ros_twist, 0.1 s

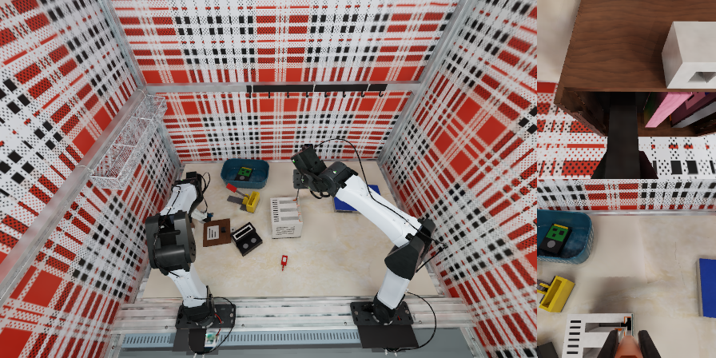R 392 -48 288, 72 7 -69, 6 -100 -4, 14. L 317 455 117, -4 60 -80, -100 -9 -2, 15. Camera -138 87 896, 65 -1 -76, -1 -100 0

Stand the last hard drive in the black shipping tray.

right_twist: {linear: {x: 0.000, y: 0.000, z: 0.000}, angular: {x: 0.00, y: 0.00, z: 0.00}}
right_gripper: {position: 0.000}
left_twist: {linear: {x: 0.002, y: -0.021, z: -0.006}, angular: {x: 0.00, y: 0.00, z: 0.00}}
left_gripper: {position: 0.000}
